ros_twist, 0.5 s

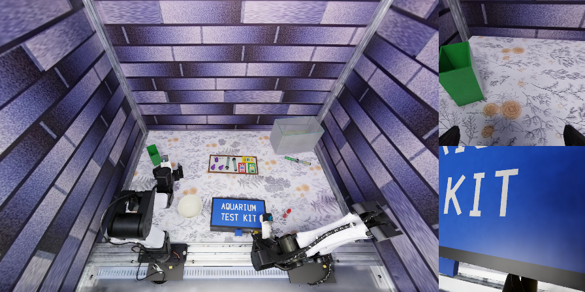R 51 -90 49, 51 30 -80, 3 -94 -34, 0. L 380 330 101, 92 17 -34, 17 -98 -4, 94. Camera -143 68 886, 65 0 -76, 0 -100 0

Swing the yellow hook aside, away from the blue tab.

right_twist: {linear: {x: -0.002, y: 0.003, z: 0.008}, angular: {x: 0.00, y: 0.00, z: 0.00}}
right_gripper: {position: 0.000}
left_twist: {linear: {x: 0.000, y: 0.000, z: 0.000}, angular: {x: 0.00, y: 0.00, z: 0.00}}
left_gripper: {position: 0.094}
